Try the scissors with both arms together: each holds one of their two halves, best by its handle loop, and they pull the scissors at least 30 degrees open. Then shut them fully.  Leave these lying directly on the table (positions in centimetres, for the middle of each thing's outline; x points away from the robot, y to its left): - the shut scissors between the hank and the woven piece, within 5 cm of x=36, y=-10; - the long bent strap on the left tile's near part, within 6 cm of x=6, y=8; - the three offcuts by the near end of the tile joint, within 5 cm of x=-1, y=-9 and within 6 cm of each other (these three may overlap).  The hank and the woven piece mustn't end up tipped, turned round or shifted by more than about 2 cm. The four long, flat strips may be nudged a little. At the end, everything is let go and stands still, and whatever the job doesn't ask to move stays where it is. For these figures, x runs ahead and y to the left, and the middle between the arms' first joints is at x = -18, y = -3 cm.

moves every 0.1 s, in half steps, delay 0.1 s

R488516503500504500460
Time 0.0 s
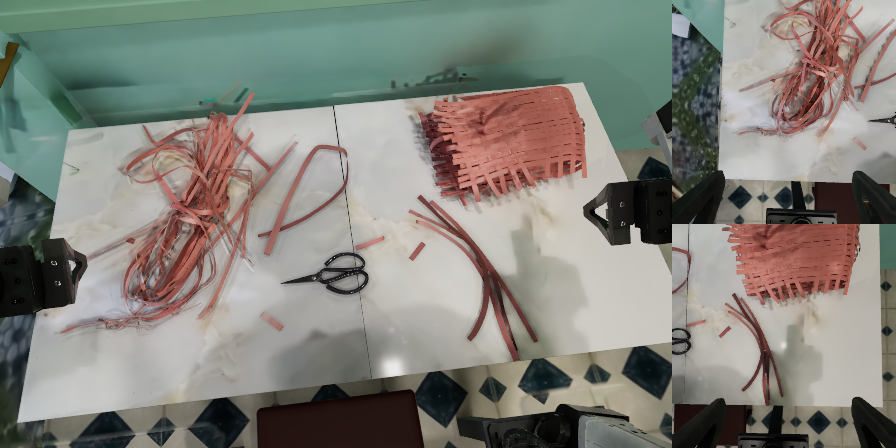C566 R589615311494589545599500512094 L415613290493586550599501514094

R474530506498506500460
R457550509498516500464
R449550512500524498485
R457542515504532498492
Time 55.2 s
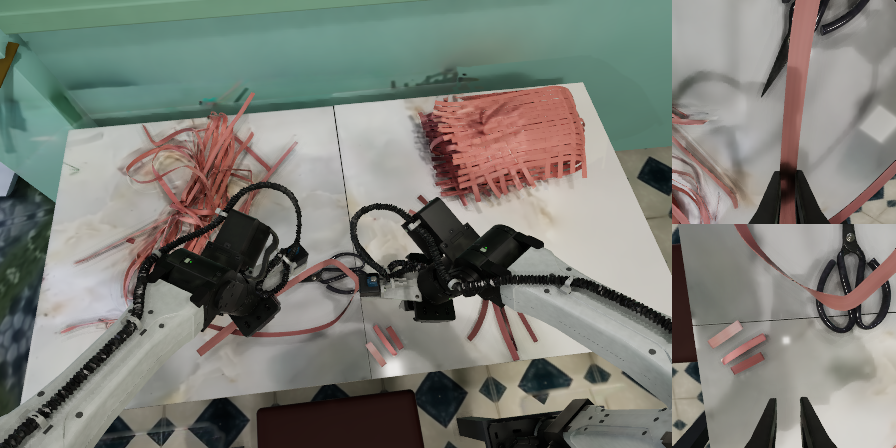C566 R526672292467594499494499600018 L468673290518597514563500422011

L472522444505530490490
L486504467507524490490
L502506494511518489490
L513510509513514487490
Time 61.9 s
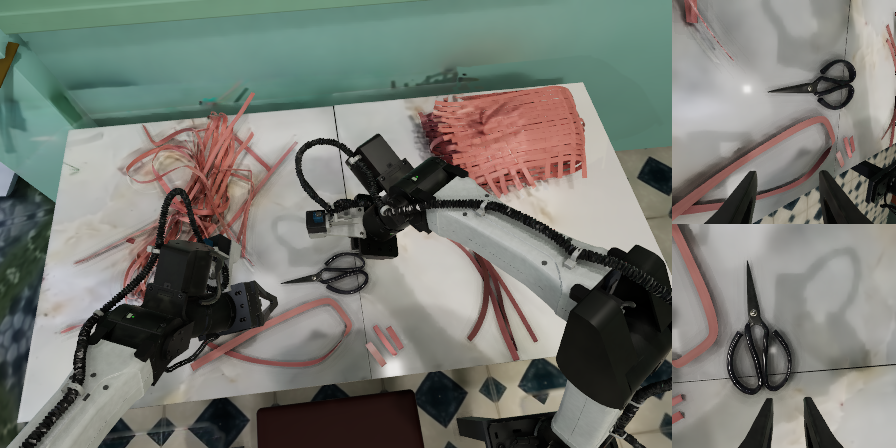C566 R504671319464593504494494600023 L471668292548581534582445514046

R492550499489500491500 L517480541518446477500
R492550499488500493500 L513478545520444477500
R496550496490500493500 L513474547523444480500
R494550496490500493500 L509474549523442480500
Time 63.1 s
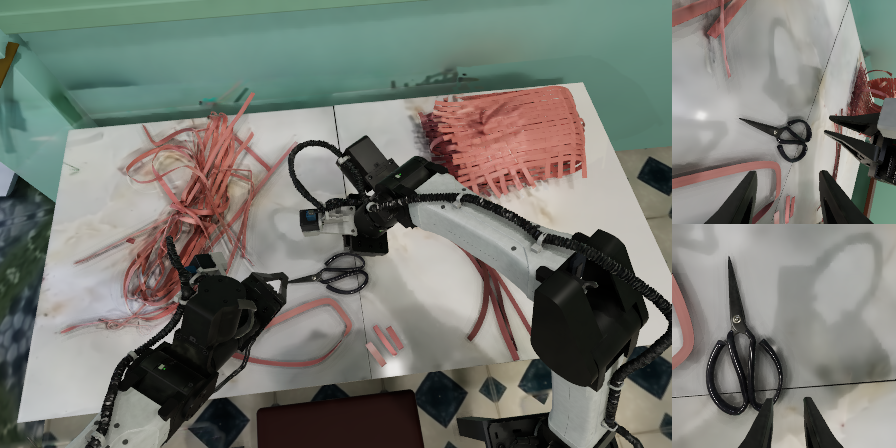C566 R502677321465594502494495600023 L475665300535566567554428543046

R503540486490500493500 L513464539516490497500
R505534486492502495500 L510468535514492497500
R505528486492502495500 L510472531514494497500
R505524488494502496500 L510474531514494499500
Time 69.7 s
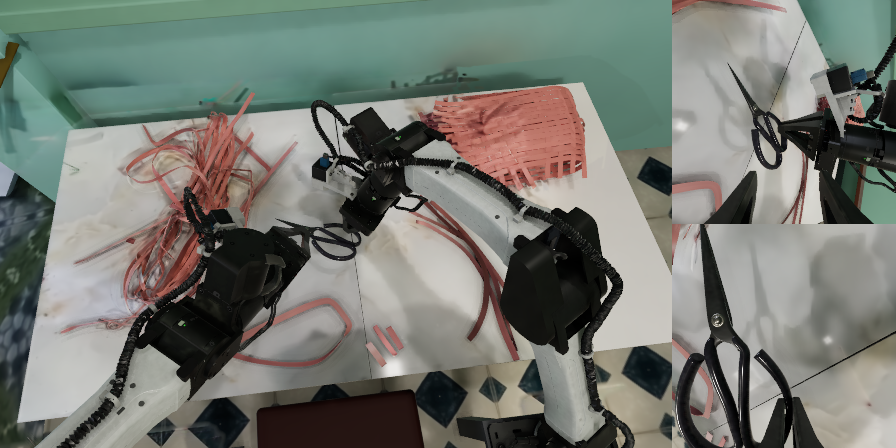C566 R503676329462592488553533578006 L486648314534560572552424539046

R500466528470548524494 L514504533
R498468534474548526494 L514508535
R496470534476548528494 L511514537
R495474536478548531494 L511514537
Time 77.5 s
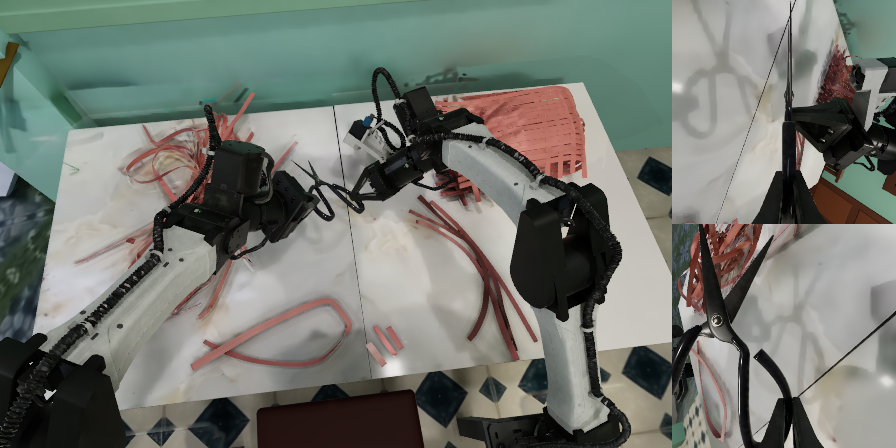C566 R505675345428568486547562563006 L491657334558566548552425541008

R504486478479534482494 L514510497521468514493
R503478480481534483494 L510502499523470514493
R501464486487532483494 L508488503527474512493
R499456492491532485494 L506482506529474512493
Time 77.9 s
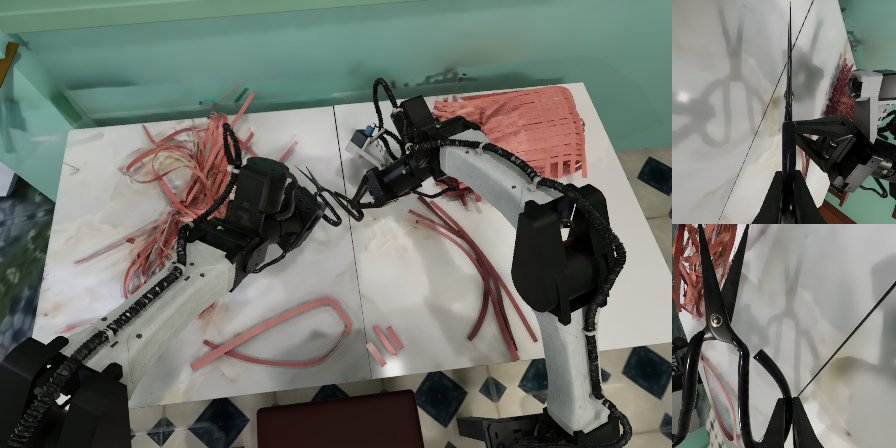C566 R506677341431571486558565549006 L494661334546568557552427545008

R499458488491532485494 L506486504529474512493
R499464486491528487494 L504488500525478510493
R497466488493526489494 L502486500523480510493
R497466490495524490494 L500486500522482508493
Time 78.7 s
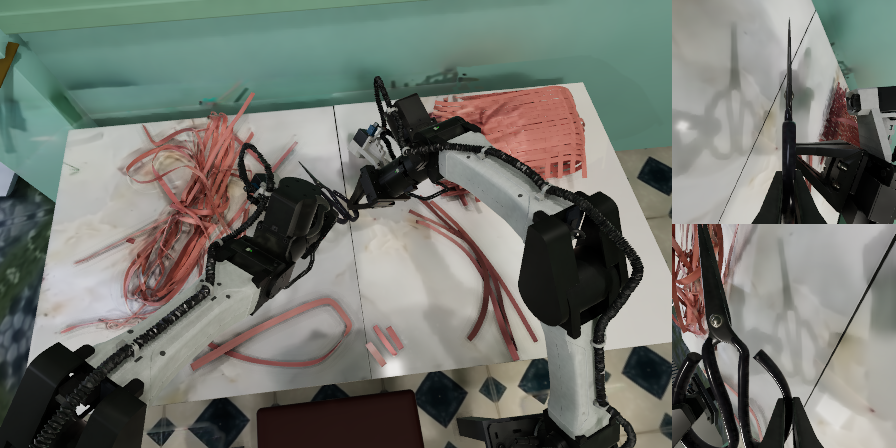C566 R505674339435575489569564535006 L496662334532564569552427544008

R504476498502510496494 L498484500512496499493
R504476498502510496494 L498484500510496501493
R504476498502508498494 L498482500508498501493
R504482500502506498494 L496486502506498500493
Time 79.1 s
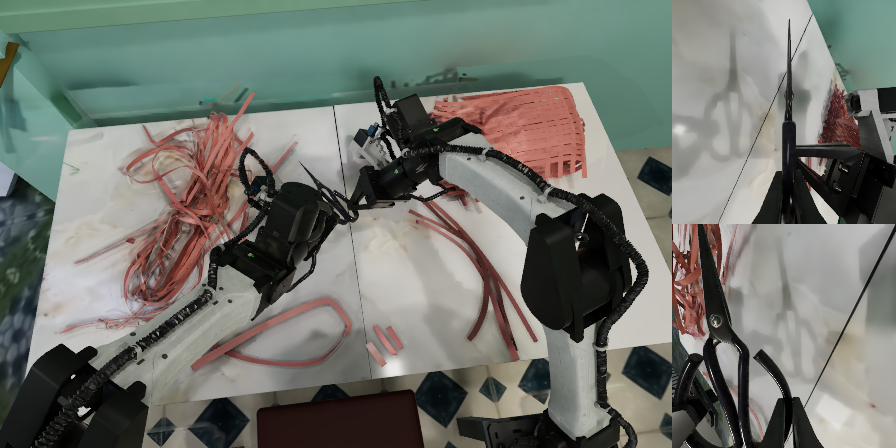C566 R505673339437577491570562534006 L496661334532562572552425541008

R502490502 L496494502
L494500504
L494504502
L494504502
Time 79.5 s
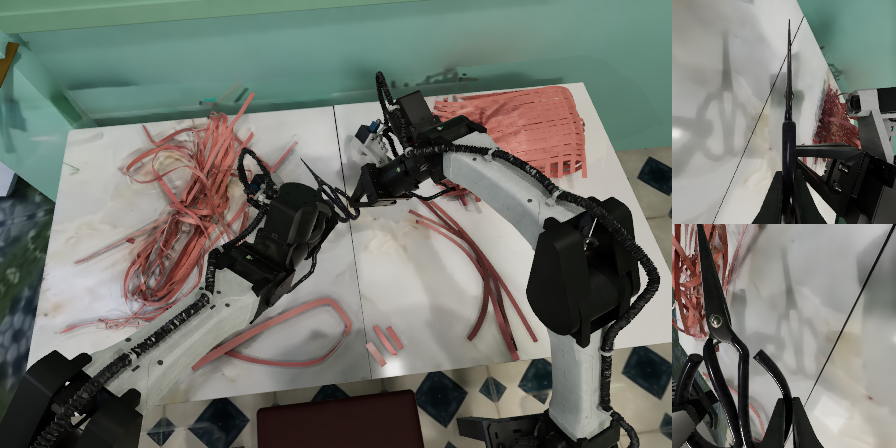C566 R505671339437577493571561535006 L497659334532560573552424540008

L494504502
L494504502
L494504502
L496504502
L496504502
L496504502
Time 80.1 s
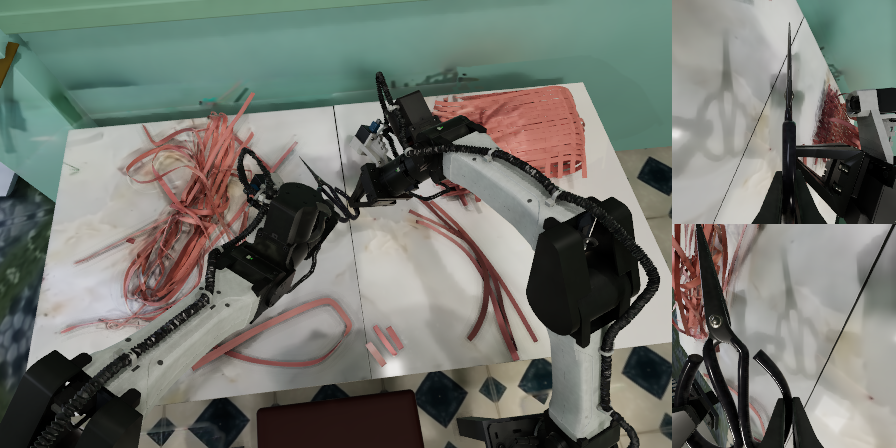C566 R505671339437577493571561534006 L496659334532560573552424540008

L496504500
L498504500
L498504500
L498504500
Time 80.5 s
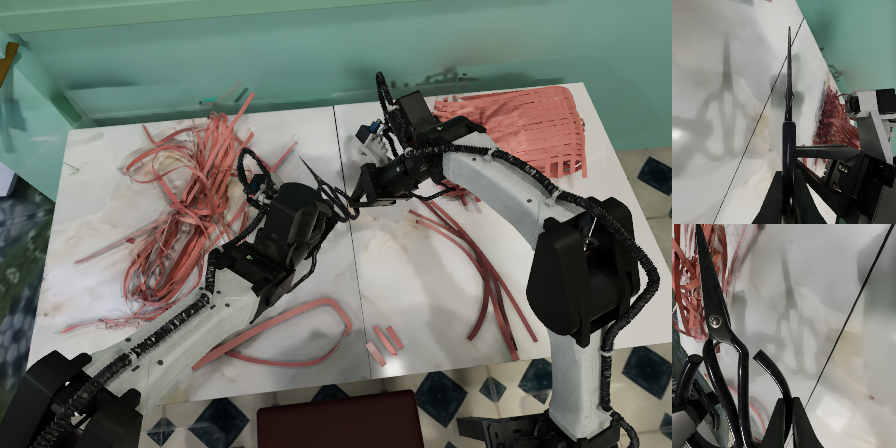C566 R505671339437577493571562533006 L496659334532560573552424540008

L498504500
L498504500
L498504500
L500504498498500500533
L500504498498500500533
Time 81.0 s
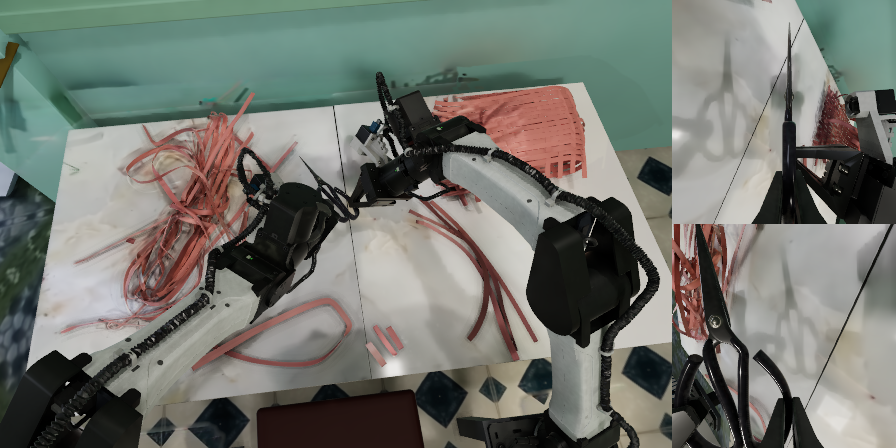C566 R505671339437577493572562531006 L496659335530560574552424540017

L504504496498502498523
R500502498506492502494 L510504495496506496500
R500502498506492502494 L512504495496506496500
R498502498506492500494 L513504493496506496500
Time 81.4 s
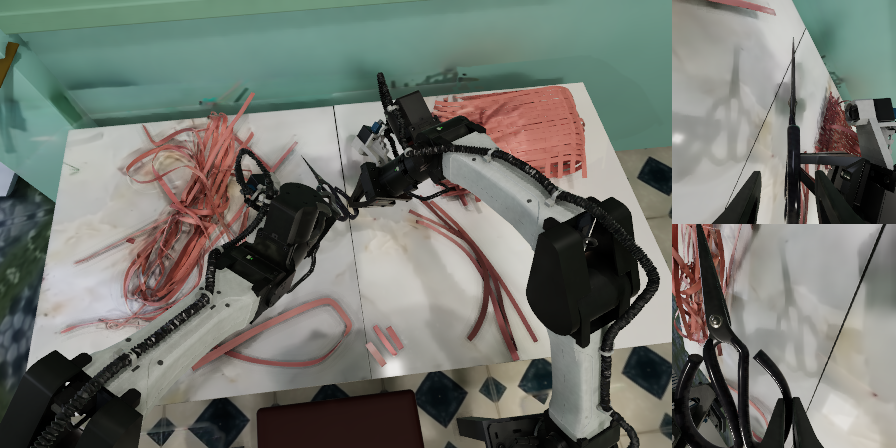C566 R505672339437577493573562529006 L495659335528560575552425541040

R498498500506492502494 L507492480496506496500
R498498500504494502494 L498482470498506496500
L485462451
L478438438
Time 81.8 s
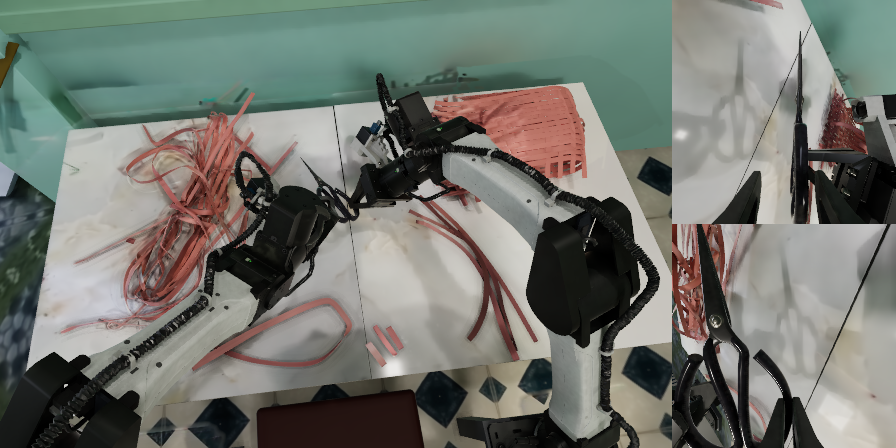C566 R505672339437577493572562532006 L493661331528563573553427542040

L482430445504502494500
R505500510504504494494 L474446440504502496500
R514502523507506488494 L463474433
R520504529509510485494 L457492431
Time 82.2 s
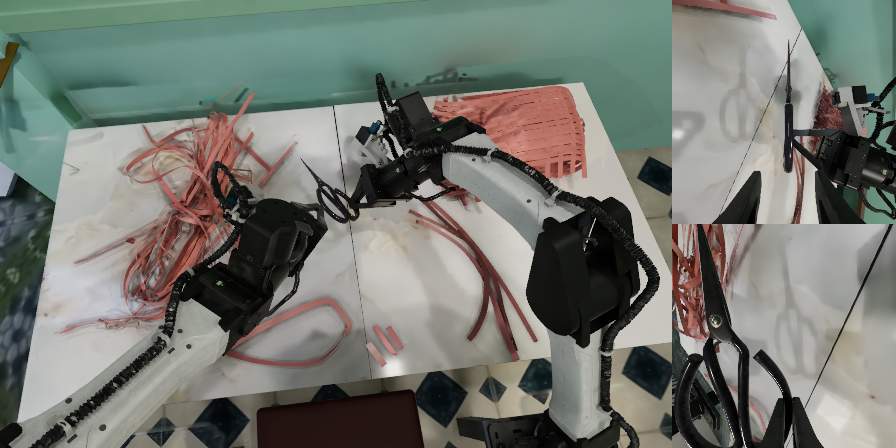C566 R506672339438578493572561533006 L488652322530560574552424540040

R527504540514514477494 L452498436
R533504546516516471494 L448500442
R535504549516518469494 L448506444
R537508551516520467494 L444508446
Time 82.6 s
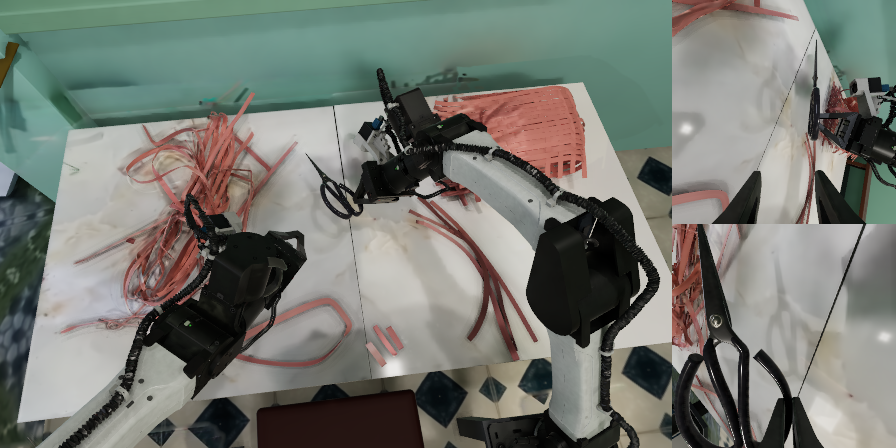C566 R508672344445583501578552535006 L480654311529561573551425542040

R541514549515522463494 L446508446502506498500
R541518547513524463494 L450508448502506500500
R543522549513526463494 L450510446502508500500
R547532549511526461494 L452512444504508502500
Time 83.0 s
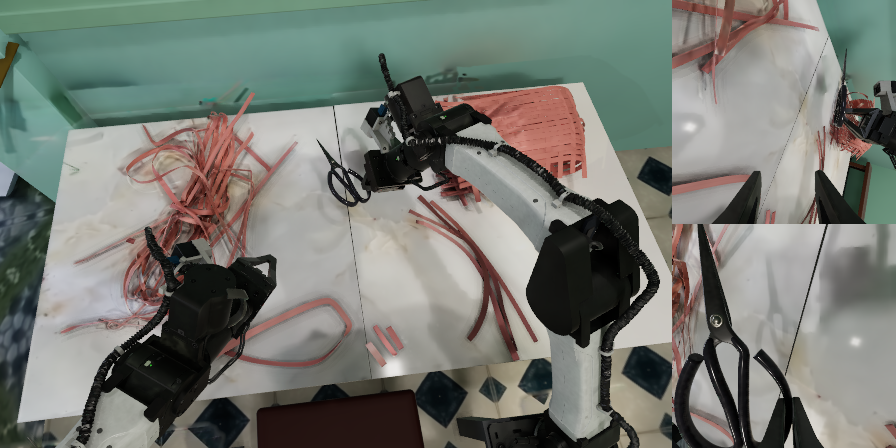C566 R513670350456589513586538534006 L470656303529561574550424543040

R545536543509526461494 L452516446502508502500
R543542543511526459494 L450516444502508502500
R541544539511526459494 L452516446502510502500
R536542537513524463494 L459516449502510502500
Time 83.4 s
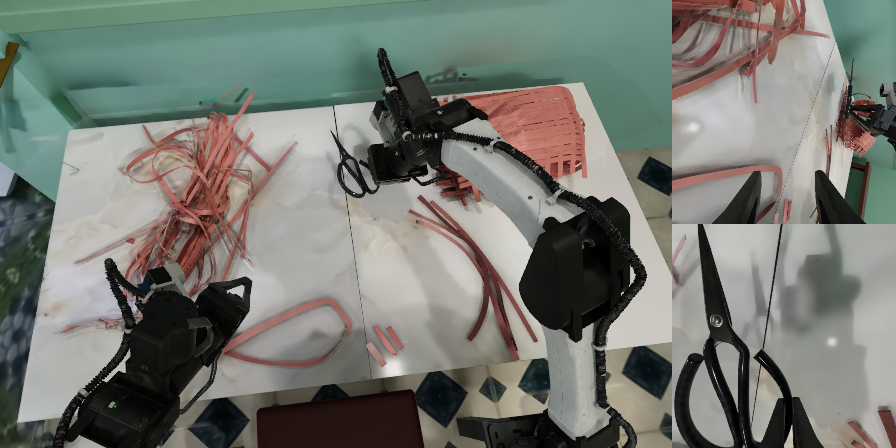C566 R518673356471593521593522528006 L460658294528560575548424543040

R528550532513524463494 L471516456500512504500
R524552528513524465494 L482514465500512504500
R520552527514524467494 L488512471498512504500
R516542529514520473494 L494508477500510502500
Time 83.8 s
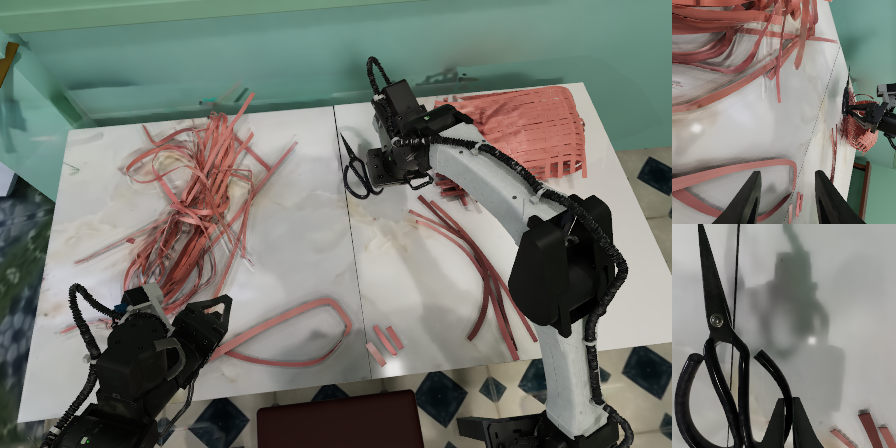C566 R522680357487596525597508523006 L454660289529560575549424542040

R514534529513518481494 L501504486500510502500
R512532527511514487494 L505502490500510502500
R508532525511514491494 L504500494502508502500
R507532521509512491494 L504498496502506502500
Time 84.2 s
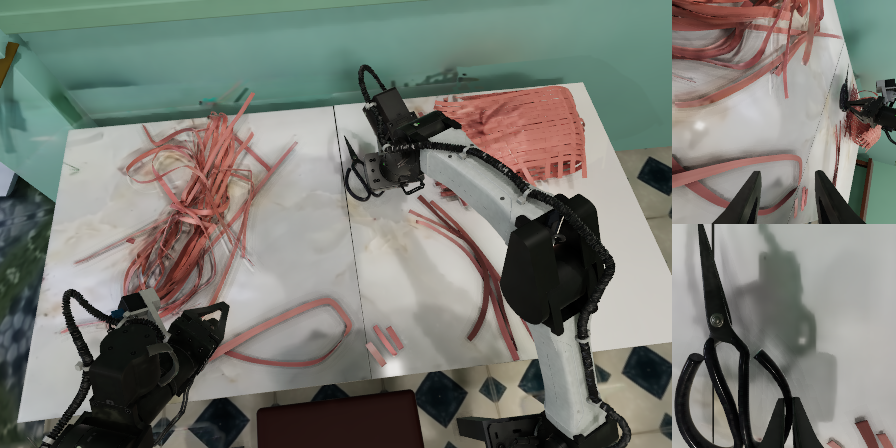C566 R522681359491595529598503521006 L454661287530561573550424542040

R509538517505512490494 L504498498504506500500
R511544511503510490494 L504496498504506500500
R509546509503510490494 L504496500502506500500
R509544509503510490494 L502494502
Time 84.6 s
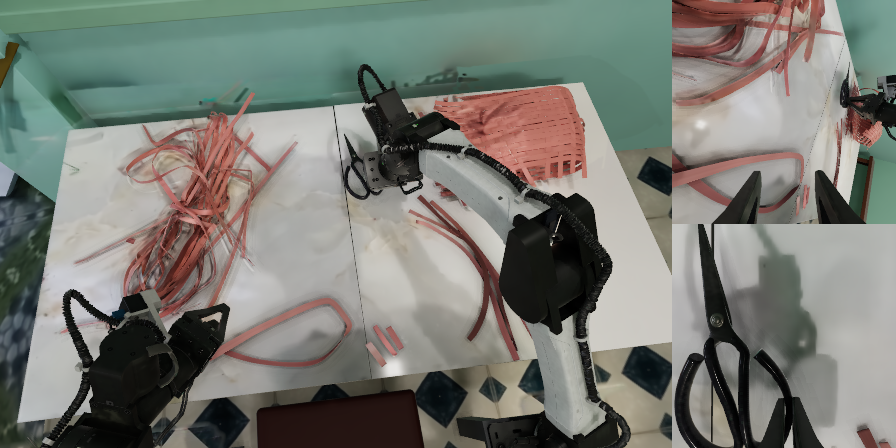C566 R522683360491595530598502520006 L454661287531561573551424541040

R509540509503510490494 L502496502
R511538509503510490494 L502496502
R512536507503510490494 L502496502
R512534507503510490494 L500496502
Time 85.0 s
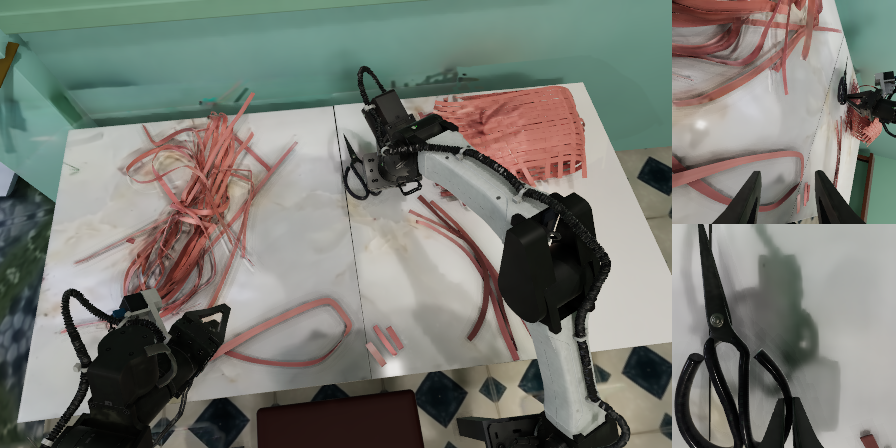C566 R522684360491595530598503520006 L454661287532560573551424540040

R512534507503510490494 L500496502
R512532507503510490494 L500496502
R510530505503510492494 L500496502
R506520502500506494494 L500496502
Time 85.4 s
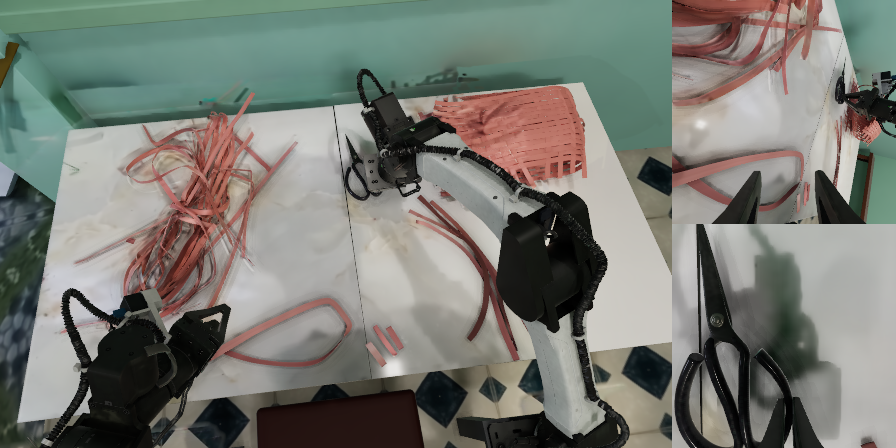C566 R523687361495595531598500517006 L454661287532560573551424540040

R502508502 L500496502
R498496504 L500496502
R498492504 L500496502
R498492504 L500496502
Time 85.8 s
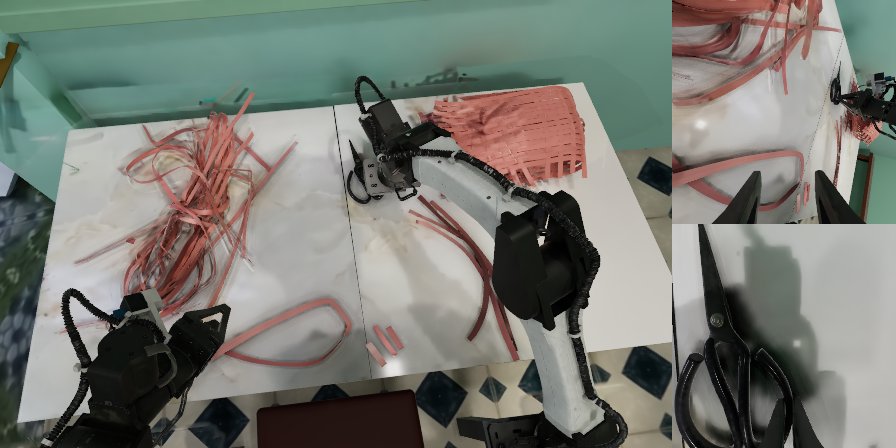C566 R524689361497595531599498516006 L454661287532560573551424540040

R498492502 L500496502
R498492502 L500496502
R498494502 L500496502
R498494502 L500496502
R498494502 L500496502
R498494502 L500496502
R498494502 L500496502
R498494502 L500496502
R498494502 L500496502
R498494502 L500496502
R498494502
R498494502
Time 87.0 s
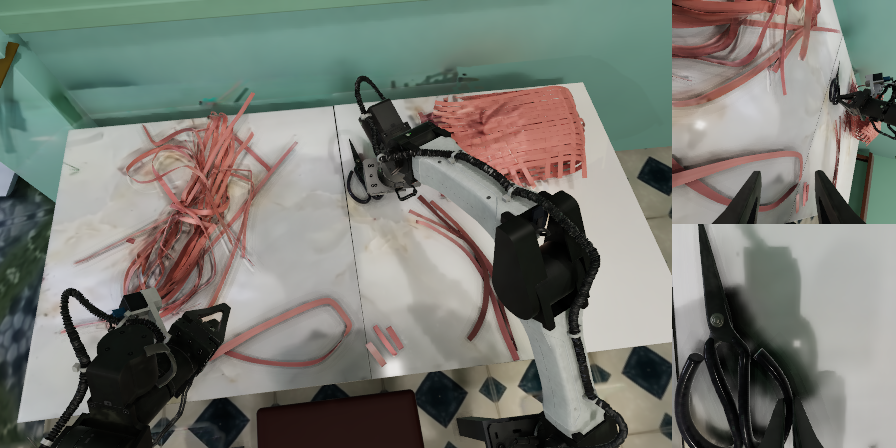C566 R524689361497595531599498516006 L455661287532560573551424540040

R498494502
R498494502
R498496502
hold
hold
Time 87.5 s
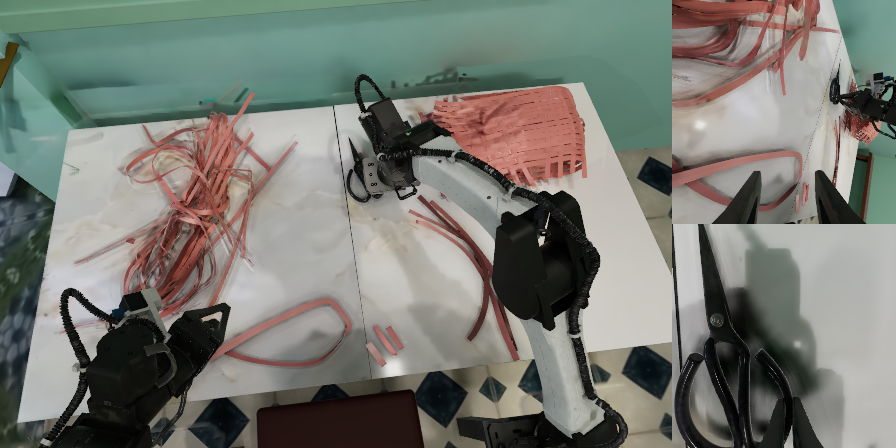C566 R523688361497595532599498516006 L455661287532560573551424540040

hold
hold
R500500498500500500516
R500502498500500500516
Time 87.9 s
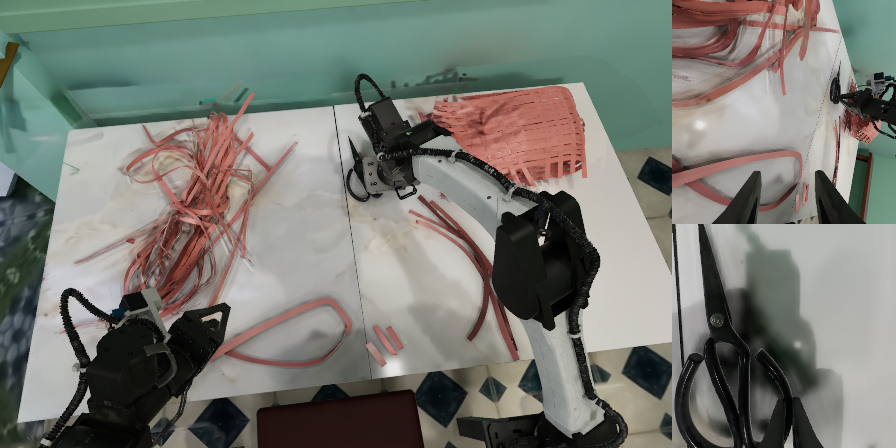C566 R523688361497595532599498516009 L455661287532560573551424540040

R500500498500500500513
hold
hold
hold
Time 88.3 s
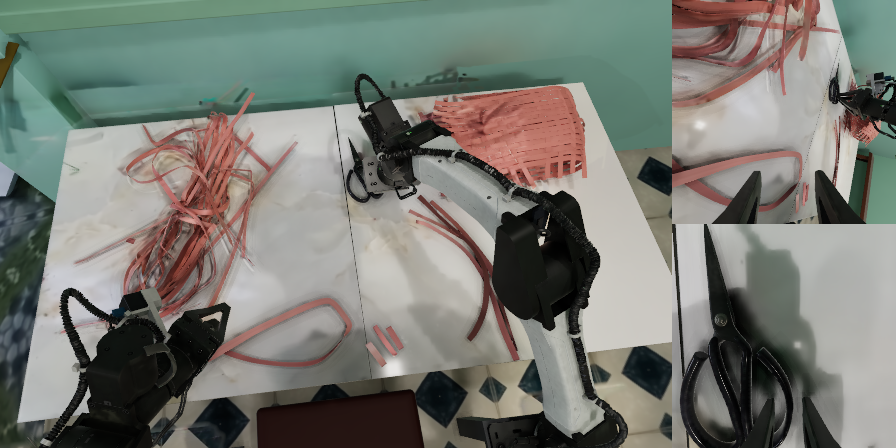C566 R523688361497595532599498516021 L455661287532560573551424540040

R500478498
R500454498
R507408492
R513372487
R541356463500494498500
R566352443502490498500
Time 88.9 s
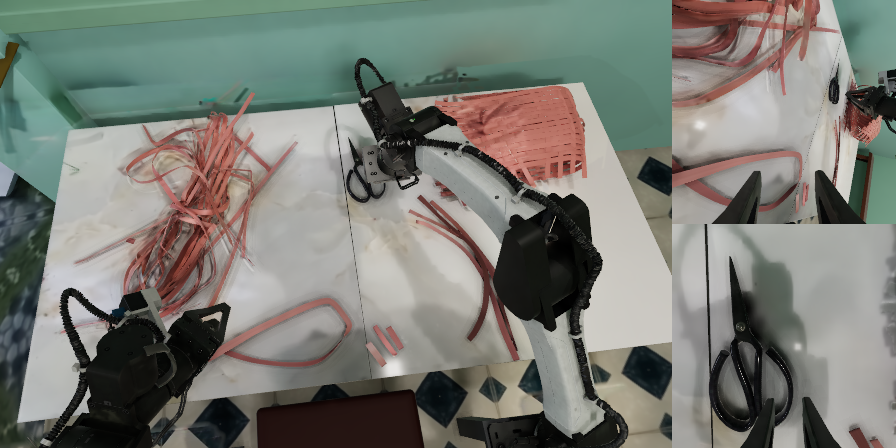C566 R523675362495594534599499516021 L455661287532560573551424540040

R592362424500488498500
R604382419498486496500
R614404424496486496500
R612418422496486494500
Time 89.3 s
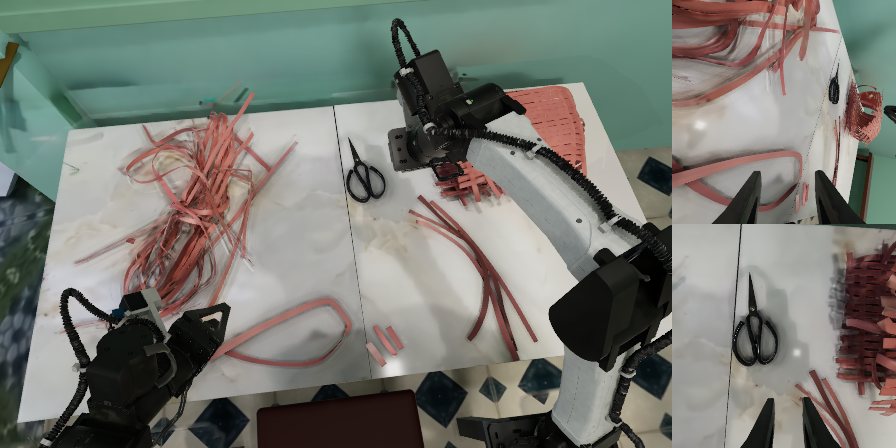C566 R534650353491591540598500522021 L455661287532560573551424540040

R604422419494484494500
R598418419496482496500
R581434428494484496500
R569454435492488495500
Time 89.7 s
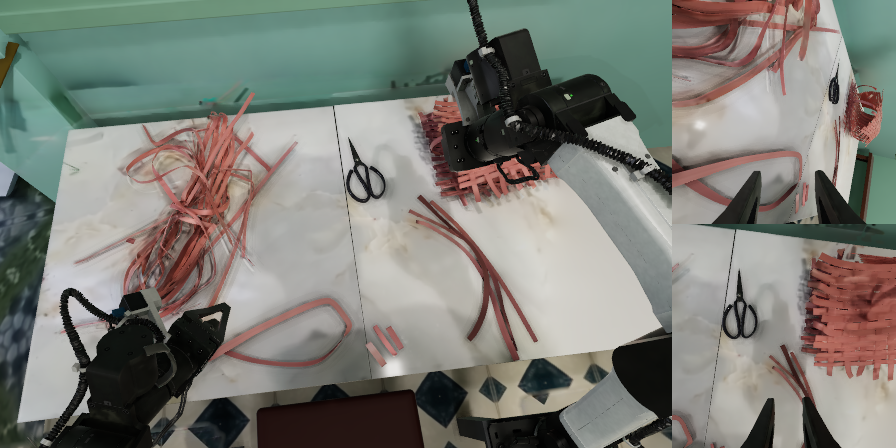C566 R549633344489589544596499527021 L455661287532560573551424540040

R544488451488490495500
R524508466486492495500
R516516475488496497500
R513514481490498497500
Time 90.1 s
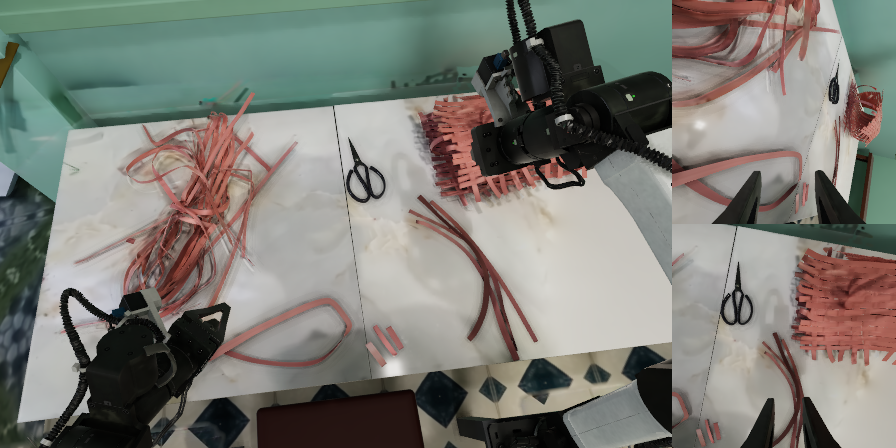C566 R552630340488590542595498531021 L455661287532560573551424540040

R513512485492498497500
R513512485492500497500
R513510487492500497500
R509508491
